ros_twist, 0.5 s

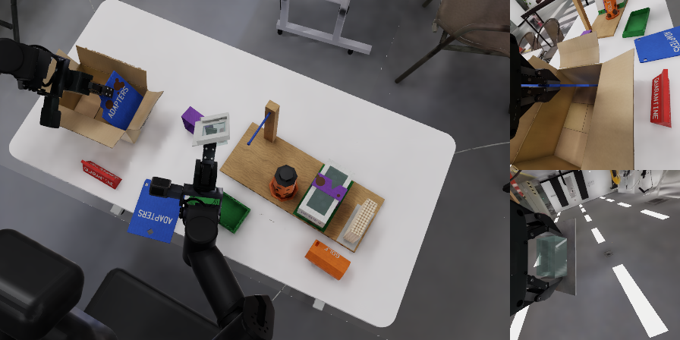R 498 -26 306, 69 19 70, -60 -40 70, 68. L 522 330 147, 40 -42 -82, -8 87 -49, 4. Camera 188 -314 1340, 27 15 -95, 49 -87 0

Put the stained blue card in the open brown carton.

right_twist: {linear: {x: 0.000, y: 0.000, z: 0.000}, angular: {x: 0.00, y: 0.00, z: 0.00}}
right_gripper: {position: 0.028}
left_twist: {linear: {x: 0.000, y: 0.001, z: -0.017}, angular: {x: 0.00, y: 0.00, z: 0.00}}
left_gripper: {position: 0.000}
